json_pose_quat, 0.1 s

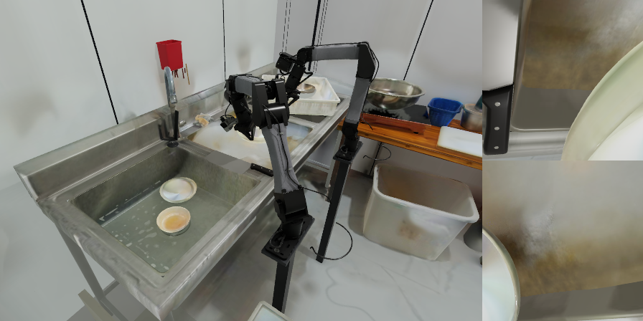R 328 -224 252, 26 23 -94, -29 -91 -30, 62. L 328 37 192, -17 -26 -95, 25 -94 22, 6. Camera -193 848 707, 48 -68 -55, -82 -58 0
{"right": {"position": [0.328, -0.224, 0.252], "rotation": [0.138, -0.970, 0.165, -0.112], "gripper": 0.062}, "left": {"position": [0.328, 0.037, 0.192], "rotation": [0.123, 0.981, 0.113, -0.103], "gripper": 0.006}}

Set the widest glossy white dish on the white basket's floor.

{"right": {"position": [0.329, -0.223, 0.253], "rotation": [0.142, -0.969, 0.160, -0.122]}, "left": {"position": [0.327, -0.012, 0.208], "rotation": [0.172, 0.969, 0.157, -0.081], "gripper": 0.000}}
